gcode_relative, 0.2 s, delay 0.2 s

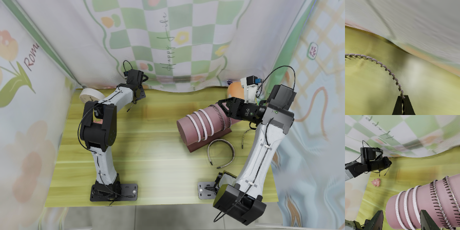R 258 -221 311, 63 58 -52, 20 -76 -62, 47. L 474 169 52, 50 18 -85, 34 -94 0, 4. Camera -111 -38 954, 46 1 -89, -2 -100 -2

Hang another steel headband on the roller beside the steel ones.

T1 G91 G1 X-0.2 Y-0.2 Z-0.6 A-0.1 B0.1 C0.3 S48.3
T2 G91 G1 X-23.9 Y-36.5 Z36.4 A-2.4 B-3.7 C-6.4 S0.0
